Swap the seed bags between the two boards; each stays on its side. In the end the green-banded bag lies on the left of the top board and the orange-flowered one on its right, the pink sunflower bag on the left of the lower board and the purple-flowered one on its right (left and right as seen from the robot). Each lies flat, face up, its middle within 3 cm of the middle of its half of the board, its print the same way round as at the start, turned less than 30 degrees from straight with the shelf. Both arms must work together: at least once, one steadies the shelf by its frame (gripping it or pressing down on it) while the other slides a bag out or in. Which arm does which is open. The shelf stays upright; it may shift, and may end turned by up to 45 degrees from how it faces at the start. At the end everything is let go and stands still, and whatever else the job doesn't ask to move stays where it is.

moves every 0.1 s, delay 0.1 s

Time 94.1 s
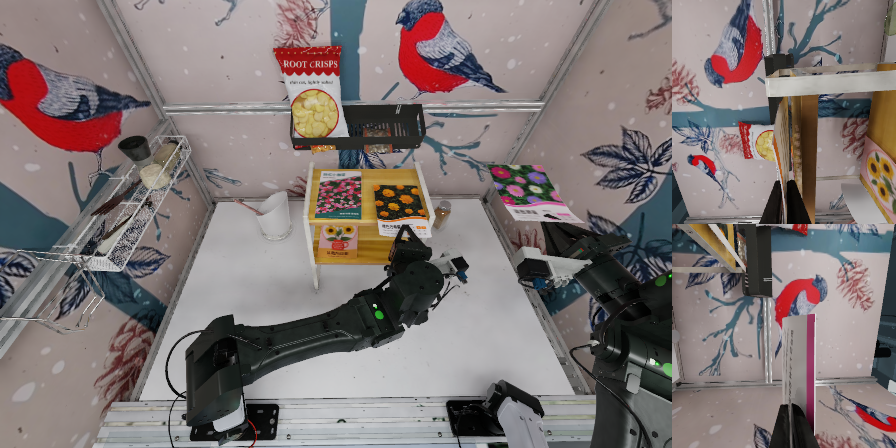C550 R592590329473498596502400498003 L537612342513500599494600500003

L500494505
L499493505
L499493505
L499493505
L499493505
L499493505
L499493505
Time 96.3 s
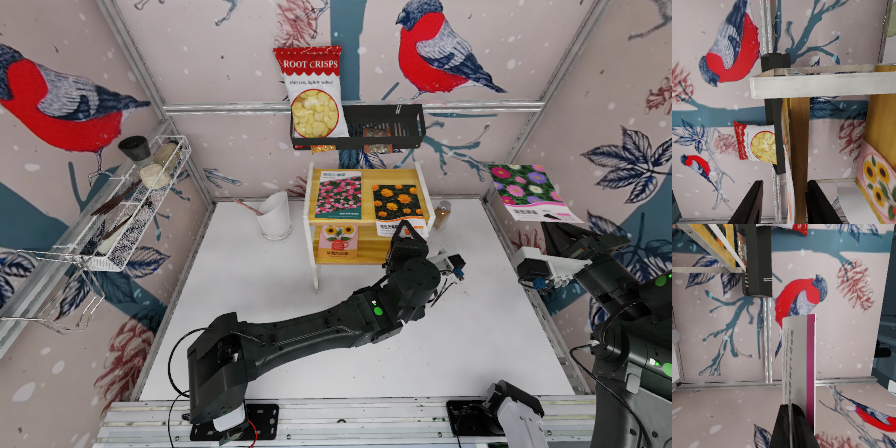C550 R592590329473498596502400498003 L537614344514501599496600500039

L496510501490503501512
L495511502485504503520
L493506502482505503514
L492506500479506503523
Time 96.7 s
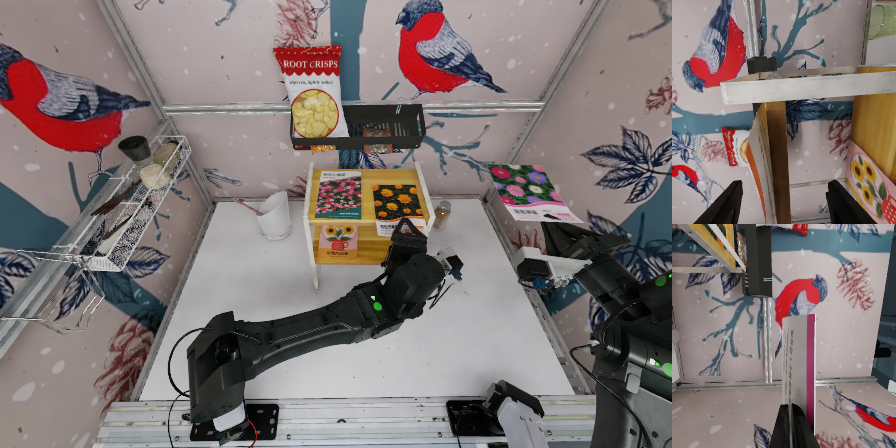C550 R592590329473498596502400498003 L537616345516512598494599489064

L491511498477506505516
L491521497478506506517
L492530496480505507509
L495544496485504507505
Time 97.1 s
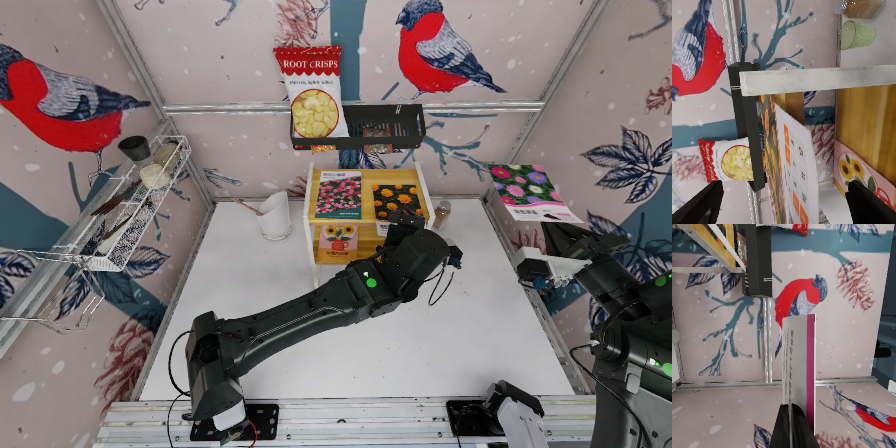C550 R592590329473498596502400498003 L535615346522530593493596471087

L497548496490502506500
L500537505495501504500
L500524513497500503500
L501514521
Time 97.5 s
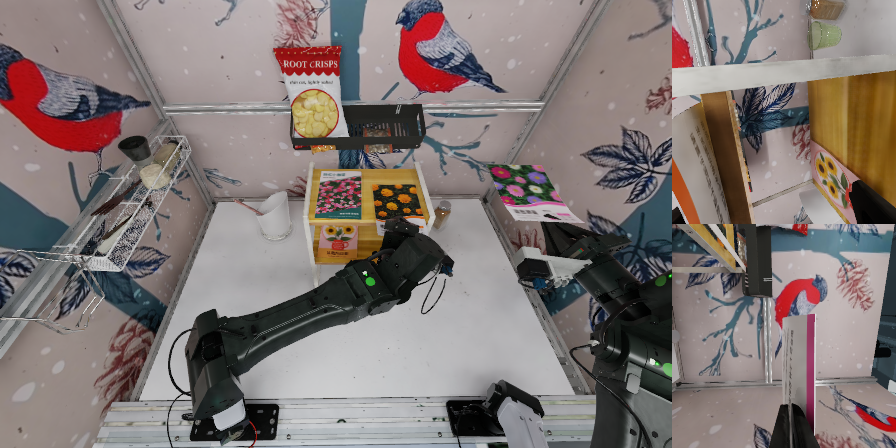C550 R592590329473498596502400498003 L535623347523537590491593465088

L502514524498500503500
L504514524498501504500
L504514523498502505500
L505514523498502505500
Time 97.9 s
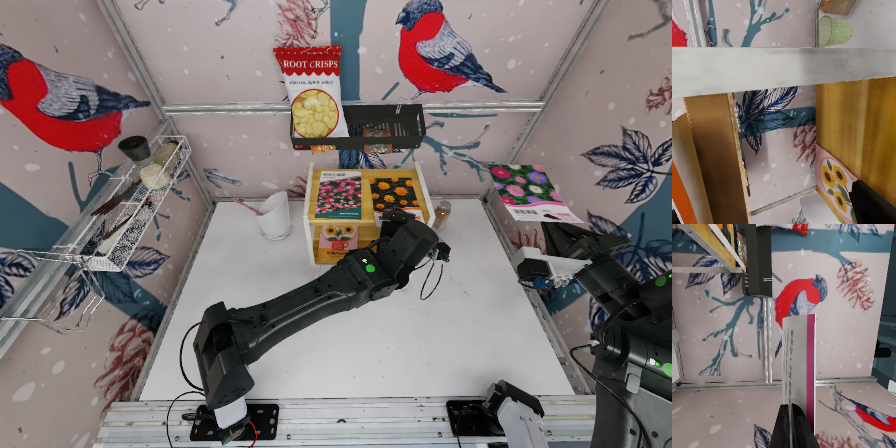C550 R592590329473498596502400498003 L535624356521536591493593465088

L505515523498503506500
L504495515498503506500
L503476507498503506500
L501472486498502505500
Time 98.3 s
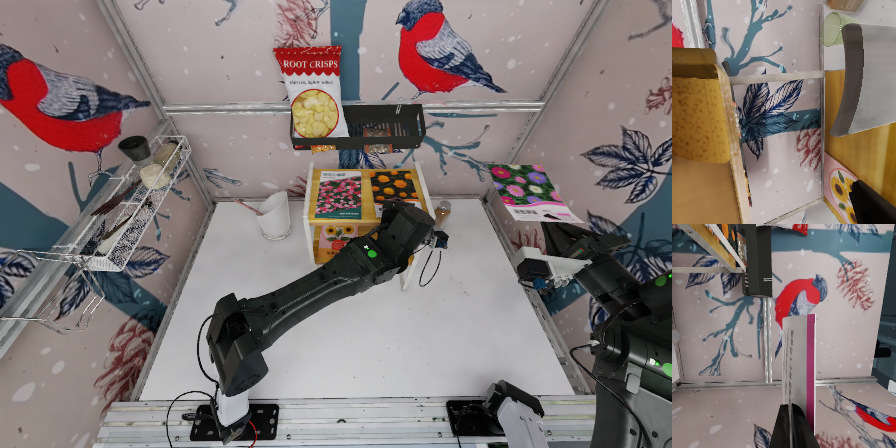C550 R592590329473498596502400498003 L537622362522537590492593464088

L497476468499501504500
L494493467498500506500
L494498458499500505500
L489495456500498503500
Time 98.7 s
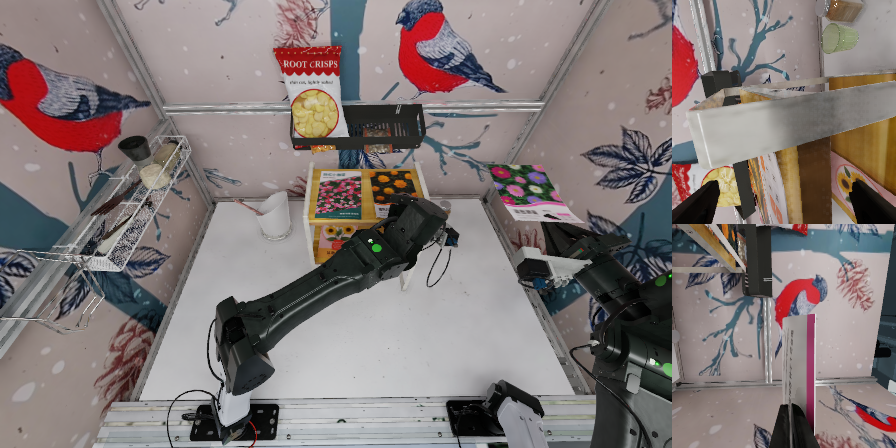C550 R592590329473498596502400498003 L539617355524540589488592462088

L485493454501497501500
L478491454503497500500
L470493456504496500500
L471494469504496500500
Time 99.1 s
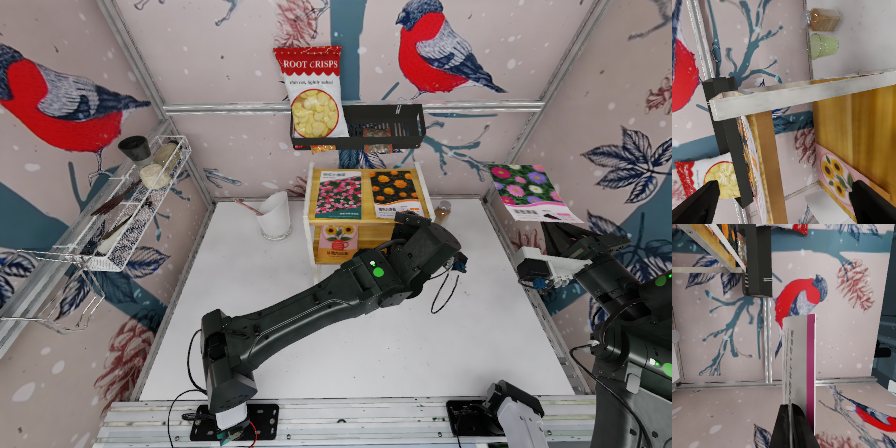C550 R592590329473498596502400498003 L536617339524540588486591462088

L464492480506495498493
L457494488508496498493
L454497489508496498500
L453491493510497497494
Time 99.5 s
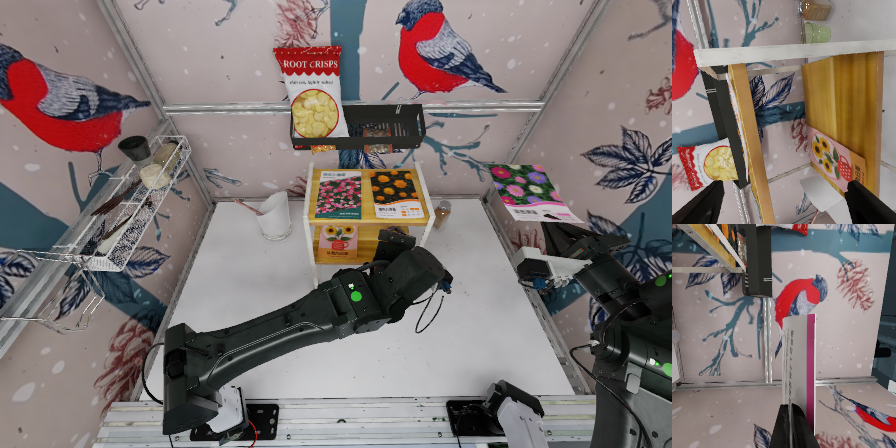C550 R592590329473498596502400498003 L526619333523539589485592464082

L453487497511497495494
L452491500510497496500
L462491501509498497500
L469491501508499498494
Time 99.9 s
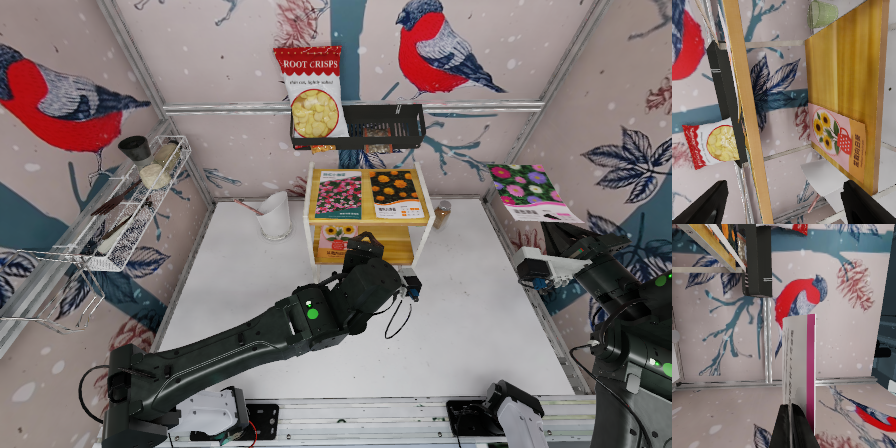C550 R592590329473498596502400498003 L511618333522531593490595471075

L475494500507500498494
L476498499506500499500
L479498498505501499500
L483497498505501499500
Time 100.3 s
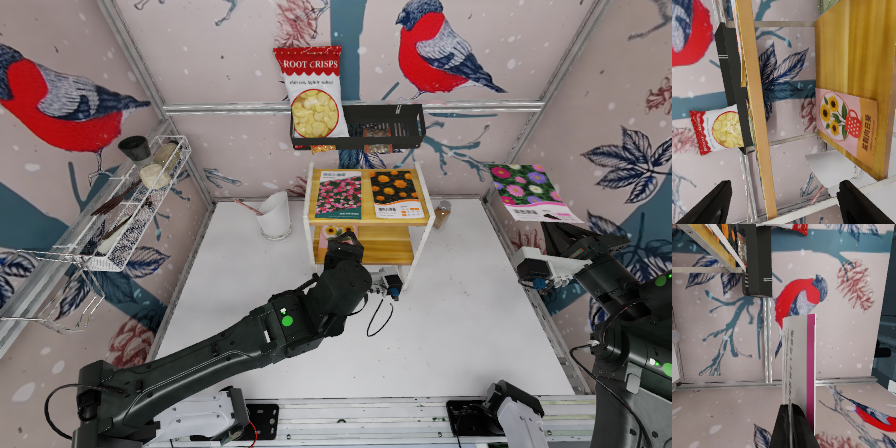C550 R592590329473498596502400498003 L505618333522527594491596474071

L486498498505501499500
L487499498504501500500
L488500498503500500500
L488499499503500500500
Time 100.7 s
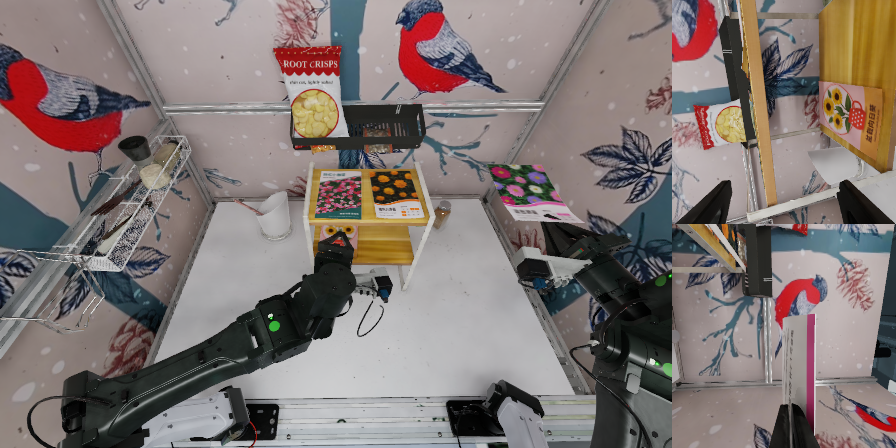C550 R592590329473498596502400498003 L501617333523525594492597477071

L487499498503500500500
L489500498503500500500
L492500498
L495500498
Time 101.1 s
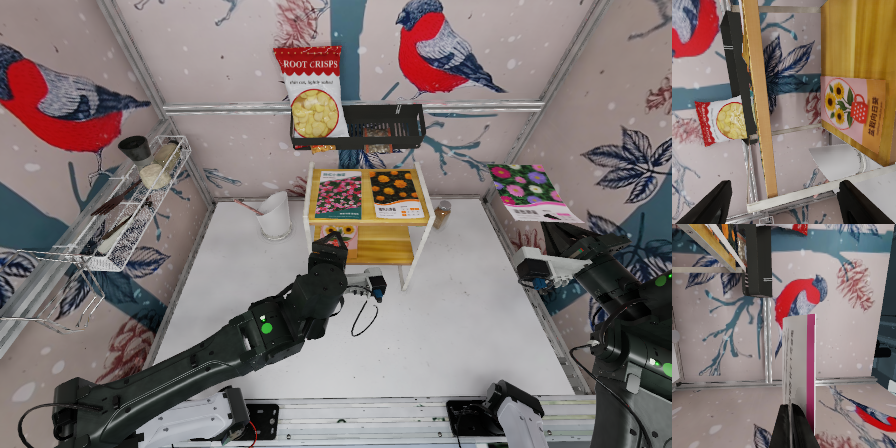C550 R592590329473498596502400498003 L499617333523524595492597478071

L496500499
L496501499
L496500499
L496501499
L496501499
L496501499
L495501499
L495501498
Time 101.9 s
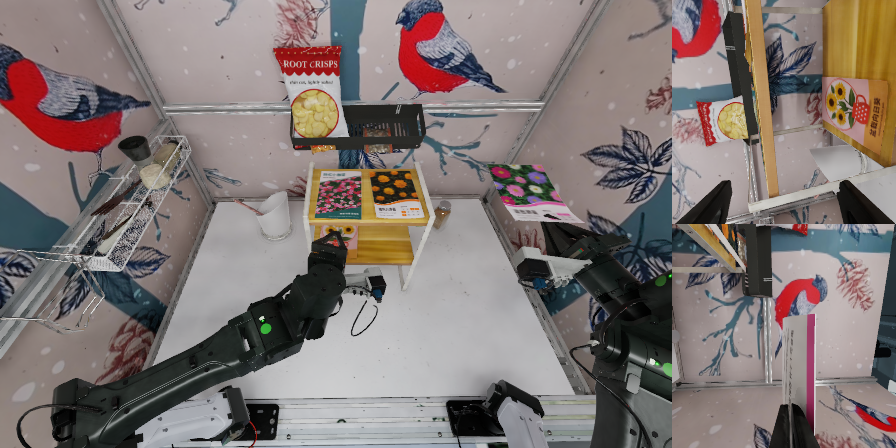C550 R592590329473498596502400498003 L499617333523523595492597478071

L496500498
L497499499
L497499499
L497499499
L497500498
L497500498
L497500499
L497500499
L497500498
L497500498
L497500499
L497500498
L497500498
L497500498
L497500498
R486502494 L494503499500499493500
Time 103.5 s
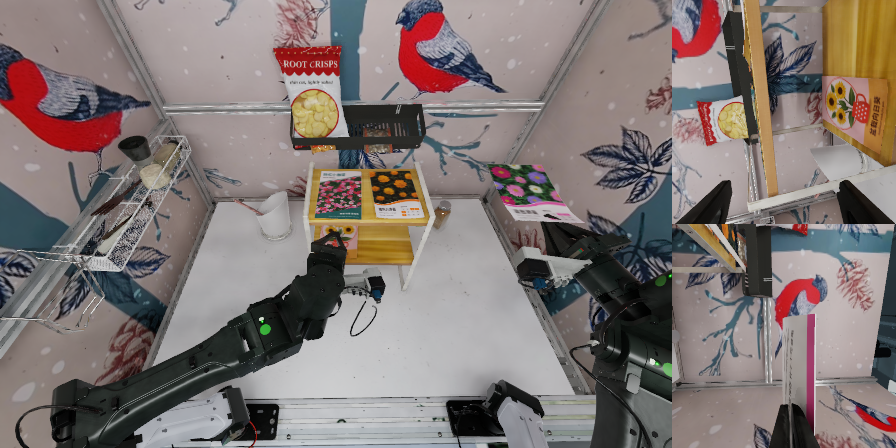C550 R592590329473498596502400498003 L499617333523523595492597478071

R472504489500499500498 L492505500499499486500
R471505488 L492505501499498485500
R478507489500503500498 L493504502498498480500
R485508491499507499498 L494504502498498476500
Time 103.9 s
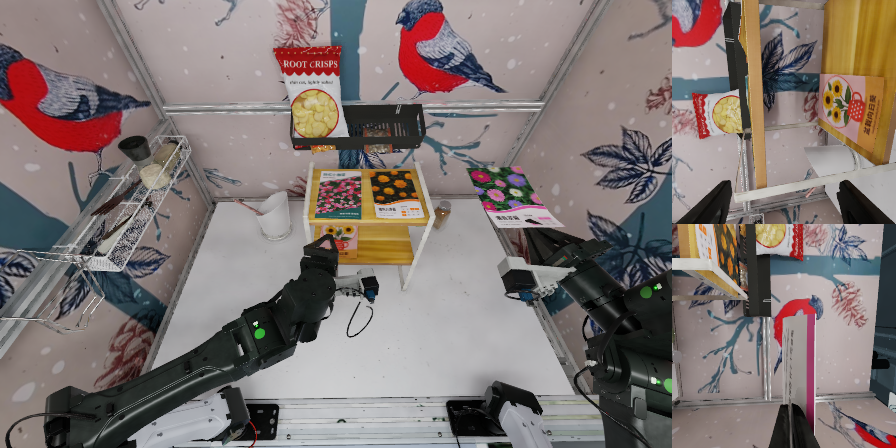C550 R580589324466495594502400495003 L496620333523521595502597477071

R485513496497508500498 L492507502497498473500
R488511494498509499498 L491507502496498471500
R495509495499512499498 L492505502496498470500
R498508497499513499498 L493505502496499469500
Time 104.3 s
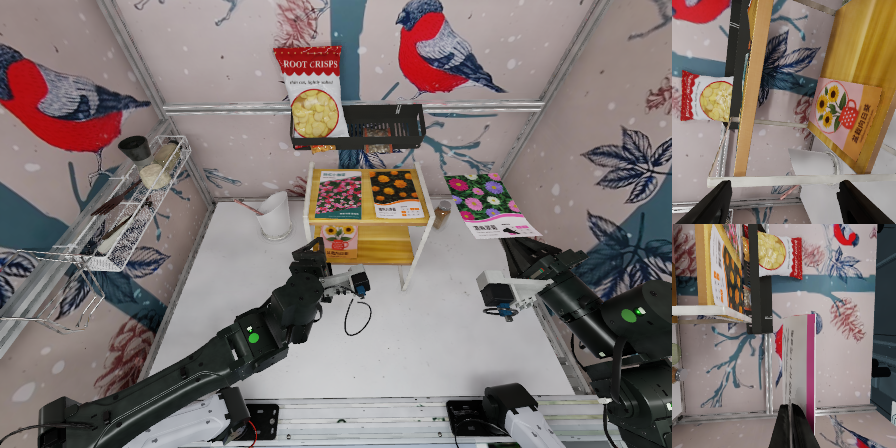C550 R569591321461496592504400498003 L491623334525519595526593474071

R497507497499513499498 L493505502496499469500
R496506496500513499498 L493506502495499469500
R493505495501513499498 L494505502495500469500
R490504495501514499498 L494506502495500469500
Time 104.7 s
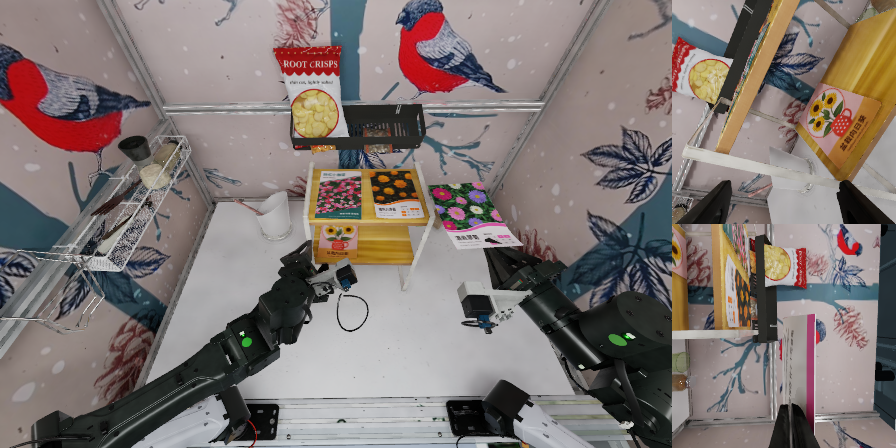C550 R561595317460499592502400500003 L488627334527517595550582471071

R486501495502514500498 L495506501495500471500
R482500495502514501498 L496505501496501473500
R484500496502514501498 L497502501496501476500
R482499494502513503498 L497502501497501478495
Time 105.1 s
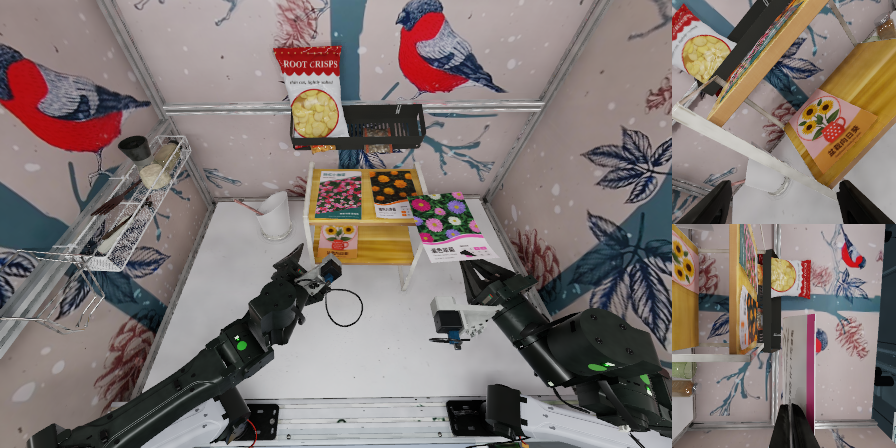C550 R550597313461500592499400500003 L484630335529515595569565469071

R480498491502511504498 L497502500497501479495
R475499489502508504498 L497504500497501479500
R484498492501507504498 L498502500497501484500
R484503493501507504498 L498502501497501483500
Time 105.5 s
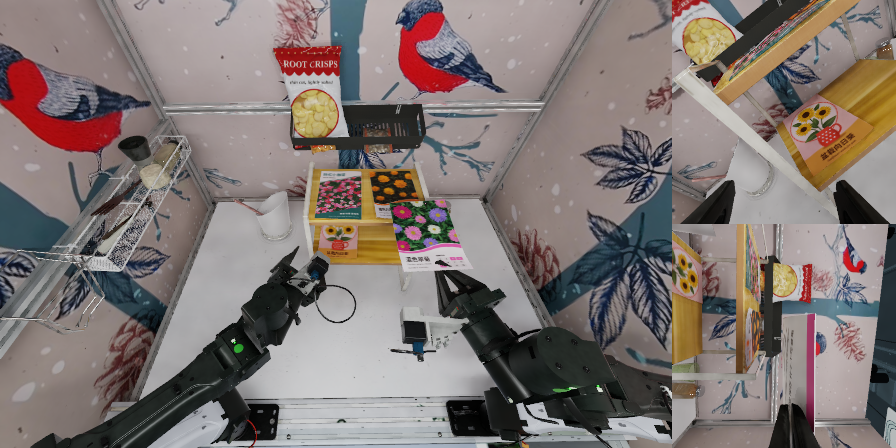C550 R538600310466500594497400499003 L482631335531512594580550467067

R481508491501505504498 L497503501496501481500
R480510490501504505498 L495505501496501482500
R485520492501503504498 L495506501496501481500
R491528494500503504498 L496505501496502480500
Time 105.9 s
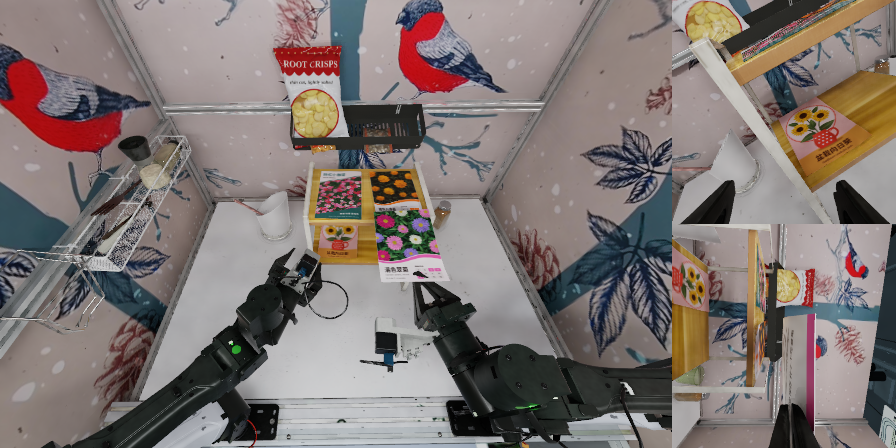C550 R531607307468499595497400498003 L480634336532511594588535466067

R497528496500503505498 L497505500496502480500
R498530497500502505498 L498504501496502481500
R500533498500501505498 L499503502496502482500
R502537498500501505498 L499503504497502483500
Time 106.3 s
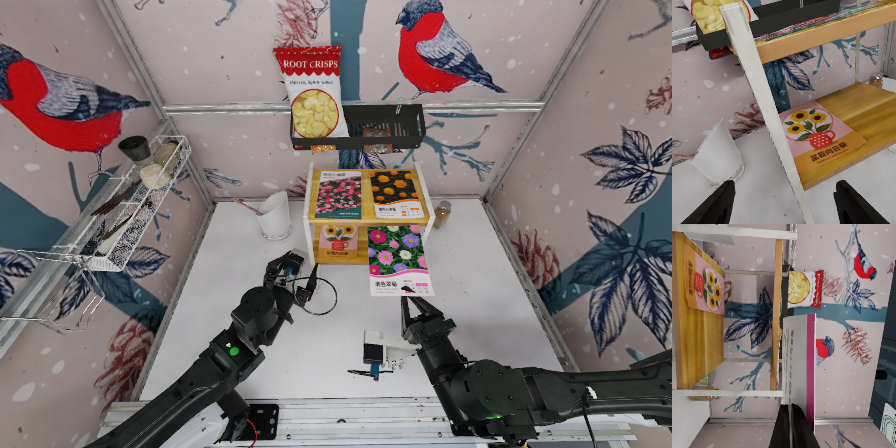C550 R530620306469499595497400498003 L478636337533509594592518466067

R502525498500501505498 L500502503497502487500
R501524498500501505498 L503502506498502490494
R501526498500500506498 L505502509498502491494
R501536498500500504498 L505504512498501491500
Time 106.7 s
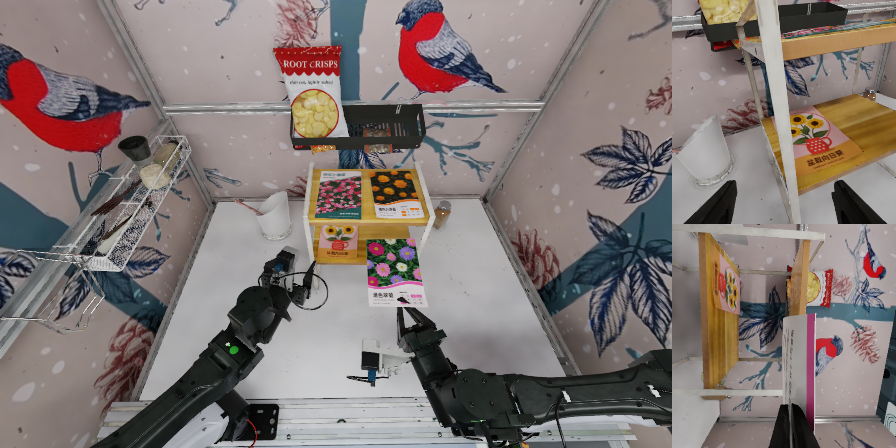C550 R530631306470499595497400498003 L478636339535508594593508465062

R501528498500500503498 L503502509499501493500
R501524503500500505498 L506500513499501495494
R501524508500500507498 L508497518500501496494
R501526509500500506498 L509498520500501497500
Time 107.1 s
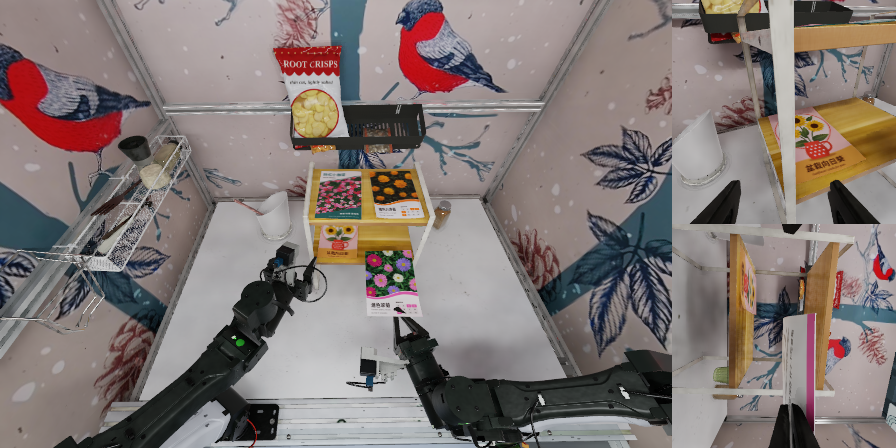C550 R530641307470499595496400498003 L479639342535509593594504465057

R500520521500500505498 L511491523502501496494
R498509530500498508498 L511483524504501496494
R498503532500498508498 L511479523505501496500
R495503533500496506498 L508482516505501496500
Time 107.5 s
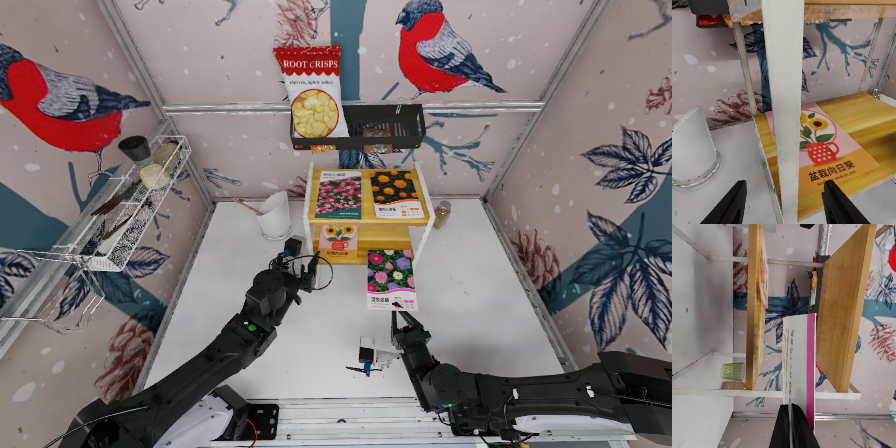C550 R532648317475499597497400499003 L482641349535512593594503465051

R493502534500494505498 L505485508504501497500
R494500537500494505498 L503487504504501497500
R494499535500494505498 L502488503503501498500
R492496531501493505498 L502489503502500498500
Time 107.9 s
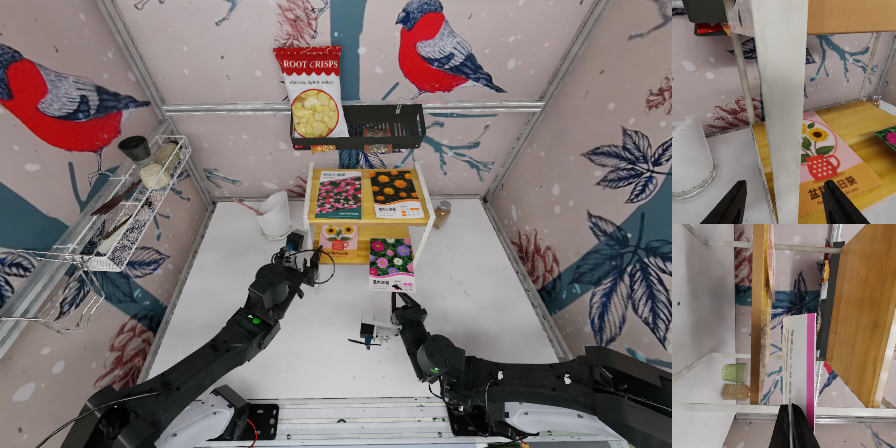C550 R534652331475502597495400501003 L482640351536509593593503464051

R491494527501493506498 L502491503
R491492518501494506498 L502491503
R492491514501494506498 L502491503
R493491512502495505498 L502491503
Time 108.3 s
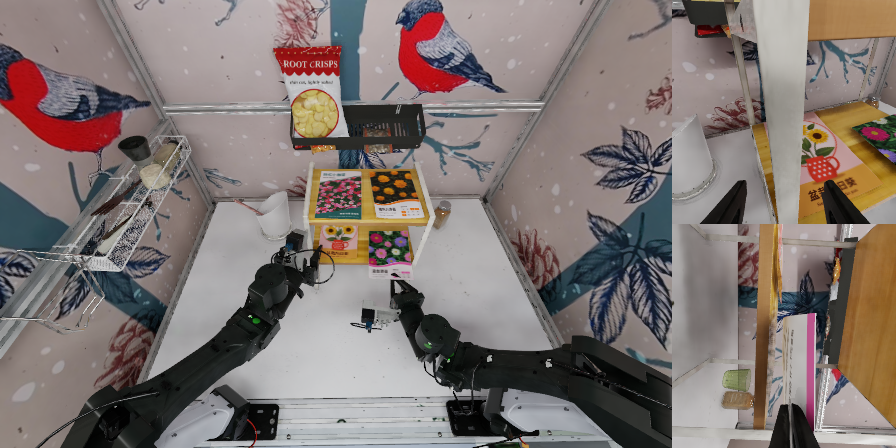C550 R534654337472503596496400502003 L482640351536509593593503464051

R496493514502497504498 L502491503
R496494512502498504498 L502493503
R496492510502498505498 L501497502
R496490510502498505498
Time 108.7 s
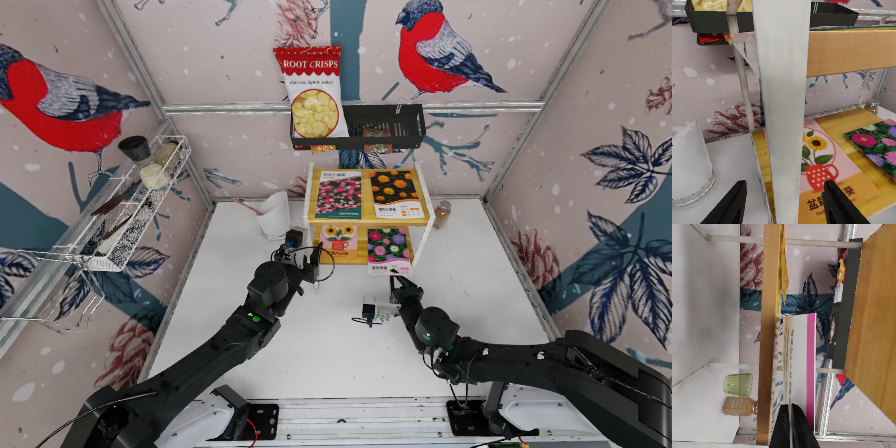C550 R535656341471505596496400504003 L483637351536507593593502464051

R497490510502498505498
R497491510502498505498
R496492508502498504498
R495491506502499504498
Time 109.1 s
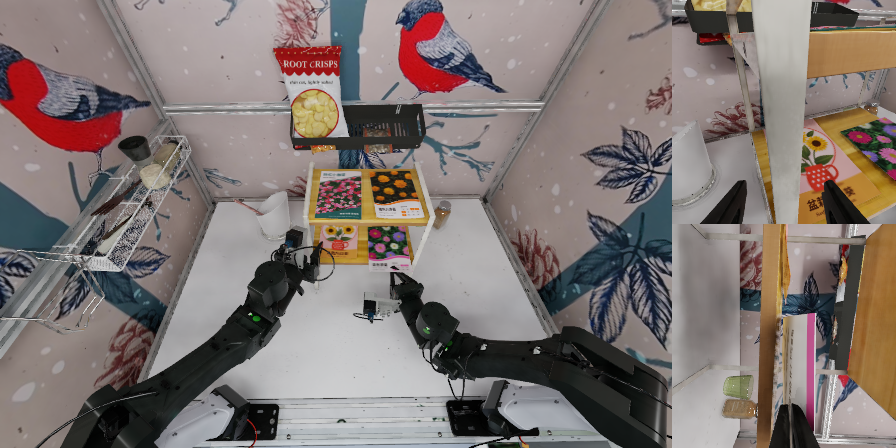C550 R536656343471505596497400504003 L483637351536507593593502464051

R495489504502499504498
R496490503502499504498
R496490502502499504498
R497491502502500503498
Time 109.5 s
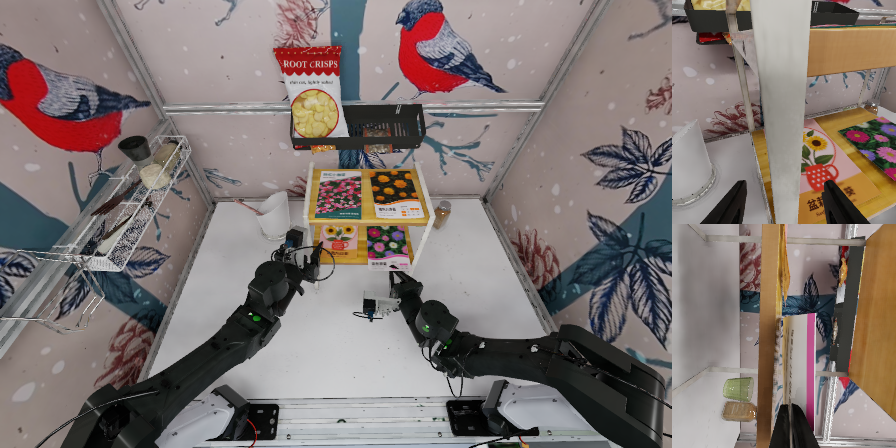C550 R535656343470505595497400504003 L483637352536507593593502464051

R497491502502500503498
R497491502502500503498
R497491502502500503498
R497491502502500503498
R497491502502500503498
R497492502502500503498
R498494501502500502498
R499497501
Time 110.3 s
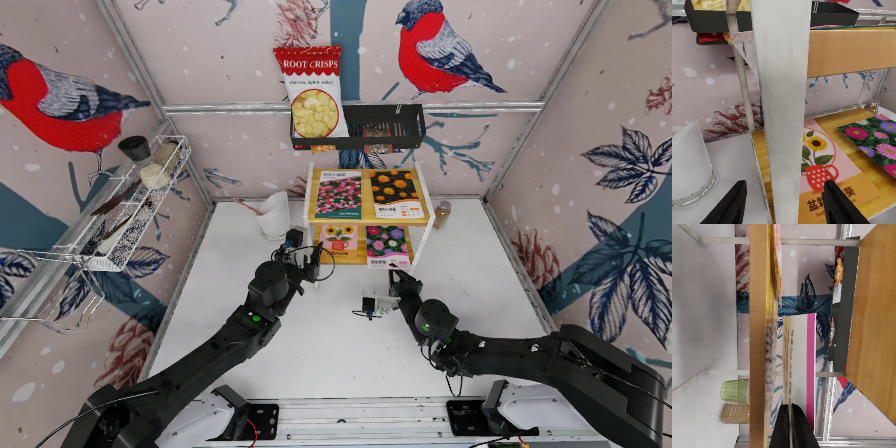C550 R534654344470503595499400503003 L483637352536507593593502464051

R499498500
hold
hold
hold
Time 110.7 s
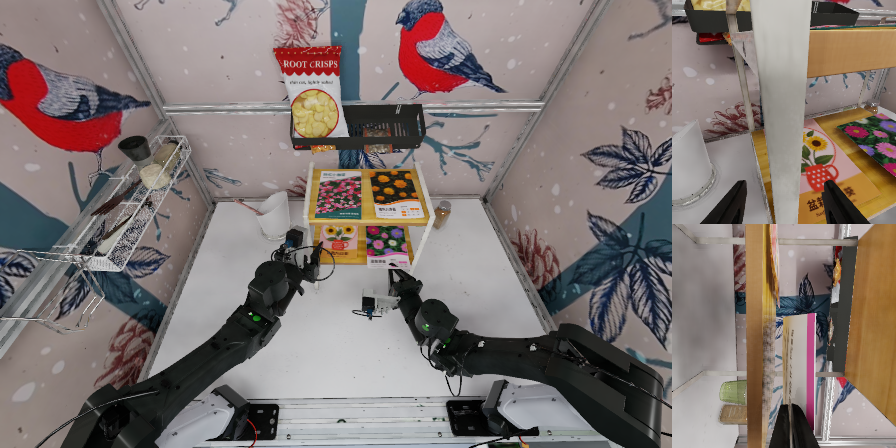C550 R534654344470502595500400502003 L483637352536507593593502464051

hold
hold
hold
hold
hold
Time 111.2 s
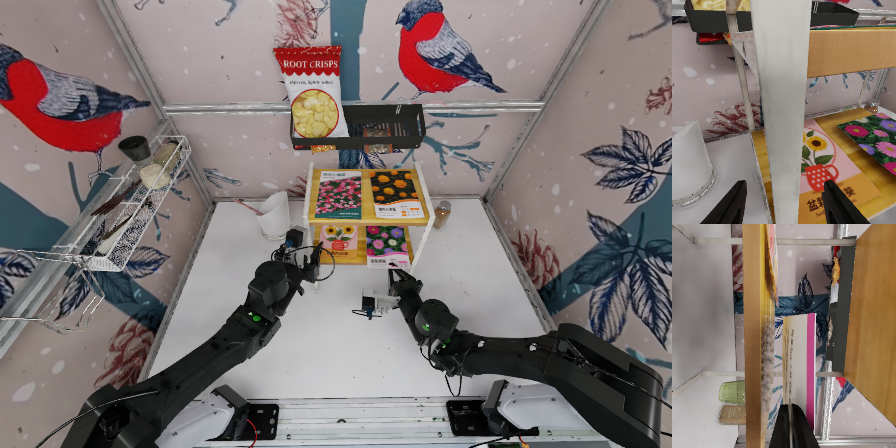C550 R534653344470502595500400502003 L483637352536507593593502464051

R501504501 L500501500500500500460
R502509502 L500501500500500500460
R503514502 L500500500500500500475
R505516502 L499500500500500500495
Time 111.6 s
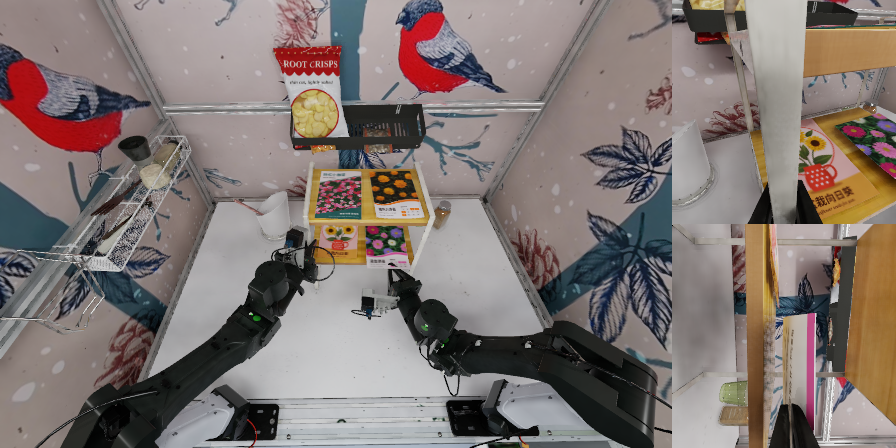C550 R534655344470502595500400502003 L483637351536507593593501464012

R506513500500500500518
R505509498500500500518
R504506498500500500534
R504507498499500500521
